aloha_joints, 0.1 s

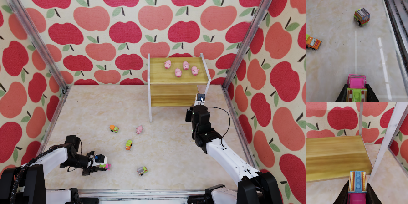R joints 15 71 42 7 22 9, 394 -263 220, 92 -14 -35, -15 -99 1, 27. L joints 6 77 28 -45 47 99, 166 196 48, 2 -74 -68, -100 2 -5, 28. Camera -110 -40 890, 63 -1 -78, -2 -100 0
[0.104, 1.341, 0.492, -0.783, 0.825, 1.728, 0.30, 0.259, 1.239, 0.731, 0.125, 0.378, 0.152, 0.29]

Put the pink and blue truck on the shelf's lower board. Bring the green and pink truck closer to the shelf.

[0.098, 1.345, 0.473, -0.830, 0.896, 1.730, 0.25, 0.259, 1.239, 0.731, 0.125, 0.378, 0.152, 0.24]
